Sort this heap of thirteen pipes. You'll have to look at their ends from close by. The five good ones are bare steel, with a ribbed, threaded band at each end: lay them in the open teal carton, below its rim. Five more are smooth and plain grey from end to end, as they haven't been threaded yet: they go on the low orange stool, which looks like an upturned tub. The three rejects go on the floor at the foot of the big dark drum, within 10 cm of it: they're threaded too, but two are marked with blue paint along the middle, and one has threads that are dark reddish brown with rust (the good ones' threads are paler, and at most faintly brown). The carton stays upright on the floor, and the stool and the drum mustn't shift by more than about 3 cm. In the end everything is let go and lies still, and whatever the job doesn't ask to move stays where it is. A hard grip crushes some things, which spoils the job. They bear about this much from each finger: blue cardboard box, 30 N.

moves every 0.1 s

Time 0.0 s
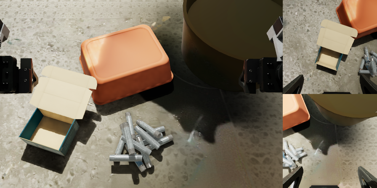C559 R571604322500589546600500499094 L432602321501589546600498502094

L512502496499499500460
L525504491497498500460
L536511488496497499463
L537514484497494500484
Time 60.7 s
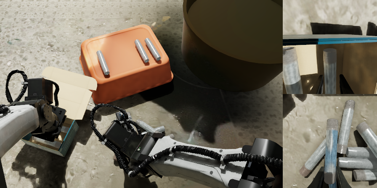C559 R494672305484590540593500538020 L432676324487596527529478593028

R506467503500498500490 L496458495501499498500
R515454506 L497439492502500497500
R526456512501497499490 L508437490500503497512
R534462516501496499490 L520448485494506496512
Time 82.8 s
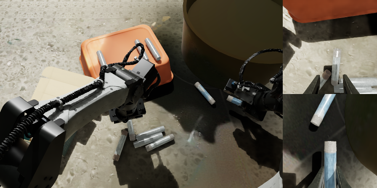C559 R589667342485589542549470582020 L490663328492598518597503526039

R497494513507496504490 L506509499500504499500
R496491512508496504490 L506506500500504499500
R496488512508496504490 L506503500500504499500
R495487510508496504490 L505501499500504499500
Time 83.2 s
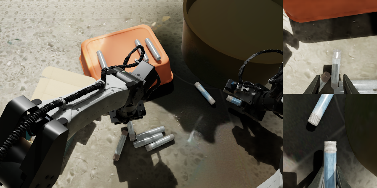C559 R589669343485589542549469582020 L490665329492598519597503526039

R495488509507496504490 L505501499499504499500
R494488508507496505490 L504501498499504499500
R494488508506496505490 L504501498499503499500
R495489507506497504490 L504501499
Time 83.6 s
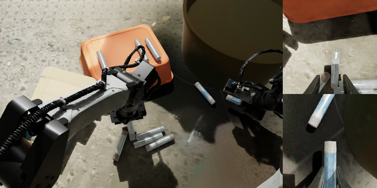C559 R588669343482588544548469582020 L491665329493598519597503523039

R496490507505497503490 L503501499
R498491506504498502490 L502501499
R499492505503499501490 L502500499
R500494503
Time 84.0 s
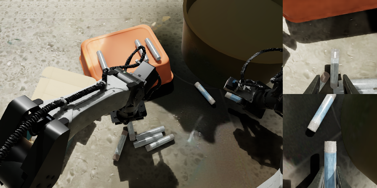C559 R588667345479586546547467582020 L491666328493598518597503523039

R500497500
R501498500
R501498499
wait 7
R503506501501500500490 L503508500
R506514503501500502490 L506517499500501499500
